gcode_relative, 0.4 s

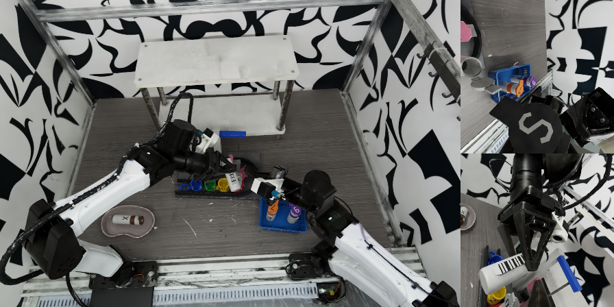R 199 -89 271, 52 85 -8, 70 -37 61, 0. L 228 -34 240, 2 -85 -52, -7 -52 85, 33. Camera -144 -34 933, 53 -1 -85, -5 -100 -2

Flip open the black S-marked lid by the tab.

T1 G91 G1 X24.6 Y-2.5 Z-7.0 A-11.5 B-27.9 C15.0 S0.4
T2 G91 G1 X-6.9 Y5.7 Z-10.9 A1.3 B-32.0 C-21.7 S18.3
